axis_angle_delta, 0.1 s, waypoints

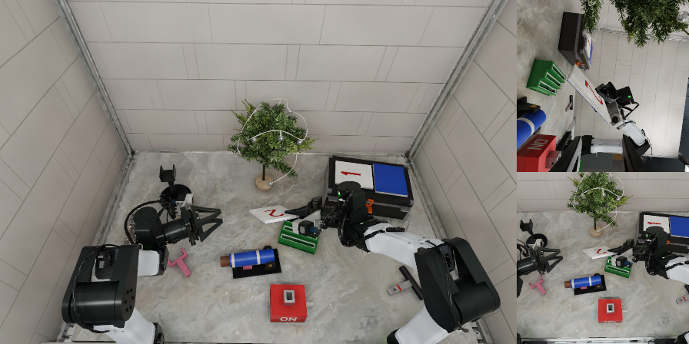R 343 -42 177, 27 92 -30, -65 -6 -76, 9. L 321 161 193, 40 -92 -2, 10 2 100, 40. Camera -129 54 922, 65 -1 -76, 0 -100 1

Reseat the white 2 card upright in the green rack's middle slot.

right position: -0.5 5.7 3.0; rotation: 0.22 -0.91 0.36 32.8; gripper: 0.0
left position: 0.2 -0.1 0.7; rotation: -0.22 -0.78 -0.58 1.4; gripper: 3.9
